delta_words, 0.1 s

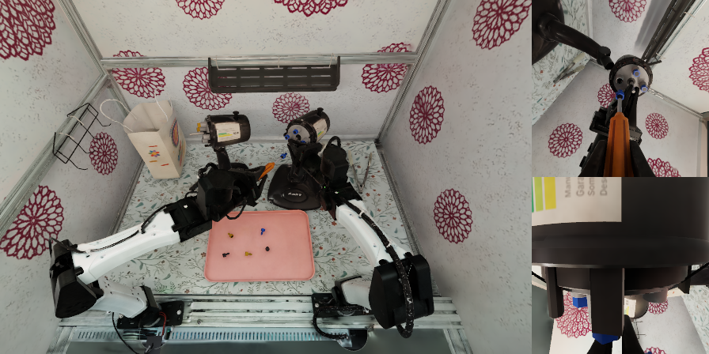R 64 559 556, -55 3 83, -16 98 -15, 7. L -27 556 443, 60 21 77, -19 -90 40, 20. Camera 894, -2 79 61, 100 3 0

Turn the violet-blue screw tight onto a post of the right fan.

R left 2 up 1 near 1 tipaway 1 close 7 L right 13 down 5 away 14 ccw 1 close 20
